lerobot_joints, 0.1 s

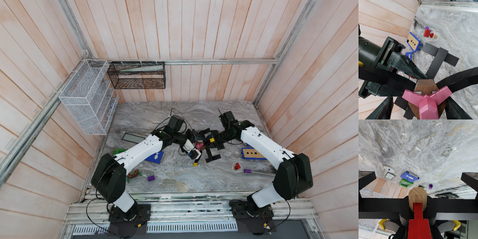R joints 21 89 70 -51 -40 95, 278 -84 168, 2 70 -71, -91 -27 -30, 24. L joints -39 92 71 -21 42 99, 266 -51 205, 1 -86 -51, -40 46 -79, 68. Camera -117 59 880, 63 -1 -78, -2 -100 0
{"right_j1.pos": 21.0, "right_j2.pos": 88.7, "right_j3.pos": 70.3, "right_j4.pos": -50.6, "right_j5.pos": -39.9, "right_j6.pos": 95.2, "right_grip.pos": 26, "left_j1.pos": -38.5, "left_j2.pos": 92.3, "left_j3.pos": 70.7, "left_j4.pos": -20.6, "left_j5.pos": 41.6, "left_j6.pos": 98.6, "left_grip.pos": 74}

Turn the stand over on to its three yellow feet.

{"right_j1.pos": 21.1, "right_j2.pos": 87.8, "right_j3.pos": 71.1, "right_j4.pos": -51.1, "right_j5.pos": -40.5, "right_j6.pos": 94.9, "right_grip.pos": 9, "left_j1.pos": -36.9, "left_j2.pos": 91.1, "left_j3.pos": 69.8, "left_j4.pos": -24.6, "left_j5.pos": 42.3, "left_j6.pos": 100.1, "left_grip.pos": 97}
